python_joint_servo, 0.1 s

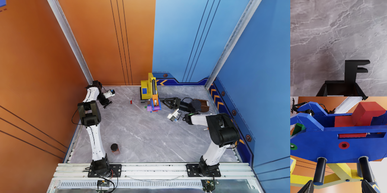R joints 12 104 46 79 -63 -97, 362 -77 252, 24 96 16, -46 -3 89, 64. L joints 13 138 121 -61 11 63, 507 391 45, 23 -13 -97, -77 -63 -10, 36. Camera -128 55 874, 65 0 -76, 0 -100 0
right.servo_j([0.205, 1.808, 0.799, 1.380, -1.096, -1.688])
right.gripper.move(0.064)
left.servo_j([0.223, 2.412, 2.106, -1.065, 0.192, 1.106])
left.gripper.move(0.036)

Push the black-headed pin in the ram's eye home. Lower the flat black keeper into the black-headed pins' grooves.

right.servo_j([0.215, 1.801, 0.801, 1.401, -1.108, -1.699])
left.servo_j([0.160, 2.304, 1.974, -0.765, 0.398, 0.999])
left.gripper.move(0.000)
